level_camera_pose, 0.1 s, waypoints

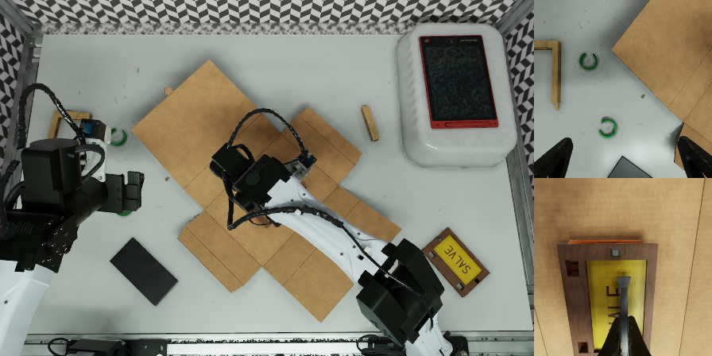R 25 807 158, 16 98 13, 71 -2 -70, 6. L -270 678 176, 5 85 52, 99 0 -10, 91. Camera 851, 1 97 25, 100 -1 0
R506702289516598513571498430006 L433669294505585552599500490091

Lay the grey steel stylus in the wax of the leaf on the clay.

R506703292517597516571500429000 L433669294505585552599500489092
